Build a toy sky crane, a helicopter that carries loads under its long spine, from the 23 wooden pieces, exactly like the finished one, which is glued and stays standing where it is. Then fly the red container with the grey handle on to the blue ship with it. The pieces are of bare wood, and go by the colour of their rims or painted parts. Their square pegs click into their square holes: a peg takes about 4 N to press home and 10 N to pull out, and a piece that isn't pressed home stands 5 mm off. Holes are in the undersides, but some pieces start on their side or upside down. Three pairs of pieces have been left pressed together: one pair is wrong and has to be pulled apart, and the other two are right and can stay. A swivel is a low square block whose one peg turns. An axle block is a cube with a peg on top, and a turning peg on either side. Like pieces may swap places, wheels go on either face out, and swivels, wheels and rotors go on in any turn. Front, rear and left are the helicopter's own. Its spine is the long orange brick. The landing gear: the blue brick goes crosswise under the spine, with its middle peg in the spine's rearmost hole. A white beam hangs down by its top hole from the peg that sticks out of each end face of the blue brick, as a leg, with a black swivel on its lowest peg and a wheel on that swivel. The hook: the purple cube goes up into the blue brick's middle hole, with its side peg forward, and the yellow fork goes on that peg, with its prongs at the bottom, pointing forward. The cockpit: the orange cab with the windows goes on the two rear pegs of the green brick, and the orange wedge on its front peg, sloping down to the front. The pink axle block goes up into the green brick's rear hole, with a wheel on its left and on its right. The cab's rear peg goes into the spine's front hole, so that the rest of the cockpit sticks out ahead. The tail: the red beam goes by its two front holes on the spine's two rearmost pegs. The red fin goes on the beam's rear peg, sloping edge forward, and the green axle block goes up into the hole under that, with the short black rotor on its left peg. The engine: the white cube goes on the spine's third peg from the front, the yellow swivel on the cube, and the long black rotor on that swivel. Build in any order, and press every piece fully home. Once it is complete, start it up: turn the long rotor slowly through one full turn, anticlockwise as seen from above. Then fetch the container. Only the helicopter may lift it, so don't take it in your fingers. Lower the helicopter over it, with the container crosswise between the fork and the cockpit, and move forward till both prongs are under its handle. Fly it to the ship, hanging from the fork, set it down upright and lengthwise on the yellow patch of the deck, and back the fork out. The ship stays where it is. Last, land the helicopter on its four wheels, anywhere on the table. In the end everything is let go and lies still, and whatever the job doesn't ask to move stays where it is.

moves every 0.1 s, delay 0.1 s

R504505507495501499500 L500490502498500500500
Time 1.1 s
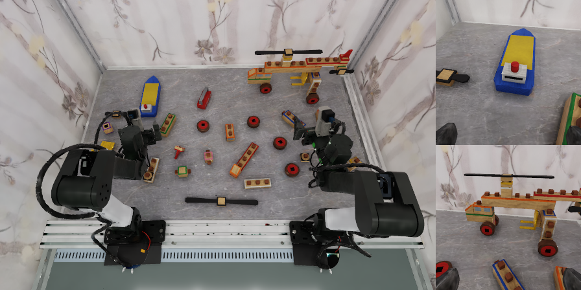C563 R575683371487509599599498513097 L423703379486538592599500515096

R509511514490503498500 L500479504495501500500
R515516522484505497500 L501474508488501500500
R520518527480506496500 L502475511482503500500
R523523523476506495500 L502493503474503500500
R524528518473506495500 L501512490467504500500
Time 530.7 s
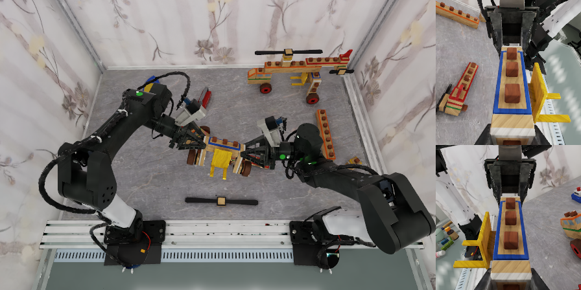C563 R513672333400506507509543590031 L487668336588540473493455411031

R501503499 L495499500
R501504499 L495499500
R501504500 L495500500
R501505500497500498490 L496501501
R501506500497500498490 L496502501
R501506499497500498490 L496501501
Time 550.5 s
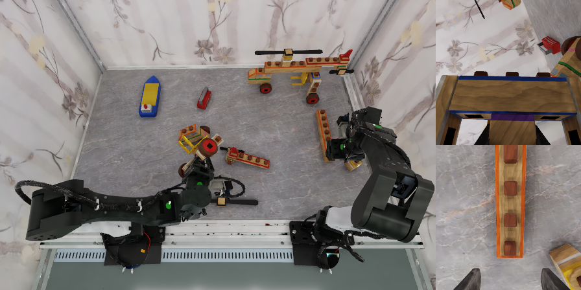C563 R600706344503597526600498498057 L484677334514510598455589498031

R499509503
R499516505
R499516505
R500515506
R501512508503501499500
R500512508
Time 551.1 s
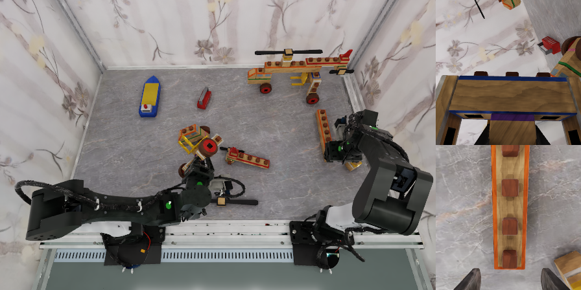C563 R601711345502597525600498498057 L484677334514510598455589498031

R500510506
R499507507
R499507507
R498508505
R498509505
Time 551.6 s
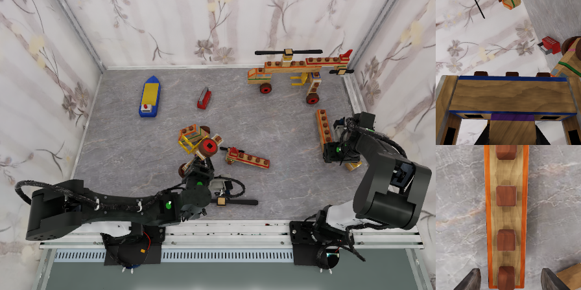C563 R601715346503597526600497498057 L484677334514510598456590498031

R497508504
R497505504
R497502503
R498501503
R497501502
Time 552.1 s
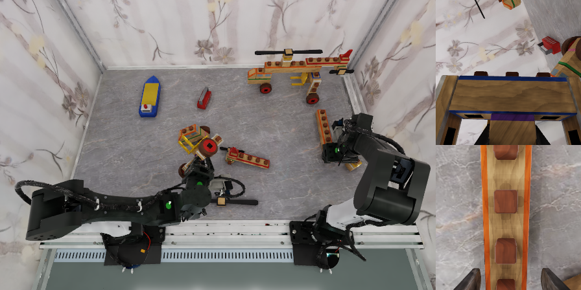C563 R601717347503596526600497498057 L484677334514510598456590498031

R497501501
R498501500
R499501500
hold
hold
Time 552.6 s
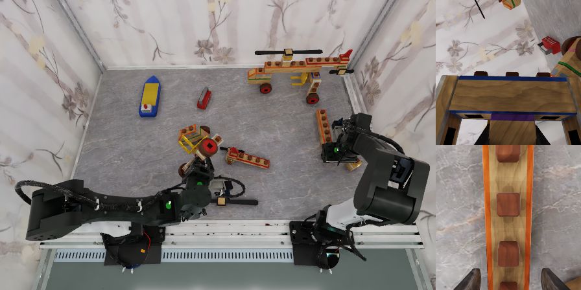C563 R601718347503596527600497497057 L484677334515510598456590498031

hold
hold
R500500500500499500460 L503494499500504496490
R500499500500499500460 L507488497499507492490
R500499500500499500461 L512478494499512486490
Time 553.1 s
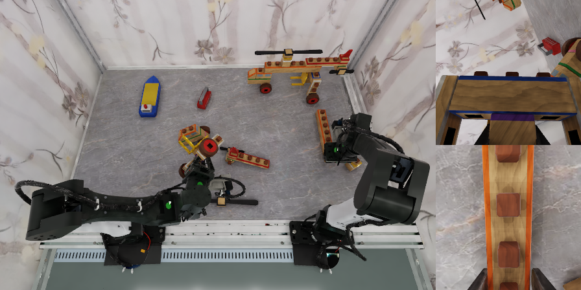C563 R601718347503596527600497497035 L485677333516510598456590498031

R500499500500499500470 L514470492498516482490
R500499500500499500470 L516466490498518480490
R500499500500499500470 L517464488498520479490
R500487500 L516464486499521480490
R500473500 L515464484499522480490
